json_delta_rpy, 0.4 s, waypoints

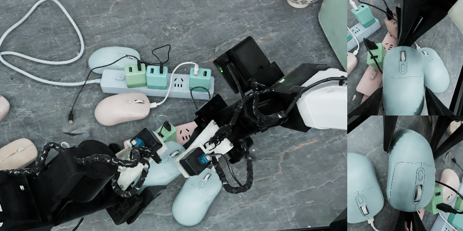R 191 -70 75, 4 62 -79, 72 53 45, 9. L 143 9 76, 41 -66 -63, -86 -51 -3, 65. Camera -119 -12 724, 50 -4 -87, -9 -100 0

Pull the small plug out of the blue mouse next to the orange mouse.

{"right": {"position": {"x": 9.6, "y": -15.2, "z": -0.2}, "rotation": {"roll": -1.6, "pitch": -1.1, "yaw": -0.1}, "grip": 0.00}, "left": {"position": {"x": -12.1, "y": 19.4, "z": -6.1}, "rotation": {"roll": 0.2, "pitch": 0.4, "yaw": -0.3}, "grip": 0.26}}
